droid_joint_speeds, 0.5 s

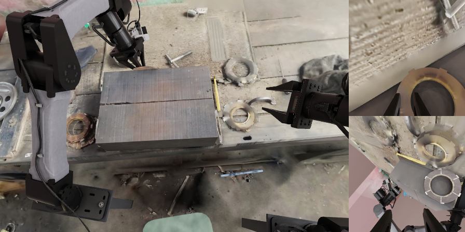R joints 6 69 43 -24 -37 100, 293 -173 152, 43 66 -62, -85 6 -53, 46. L joints -5 141 126 -86 25 5, 423 202 55, -23 -39 -89, -8 -91 42, 19. Camera 24 2 597, 40 11 -91, 14 -99 -5

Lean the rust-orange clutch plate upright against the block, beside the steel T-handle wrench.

[0.00, 0.00, 0.00, 0.00, 0.00, 0.00, 0.50, 0.00, 0.00, -0.01, 0.01, 0.00, 0.00, 0.86]
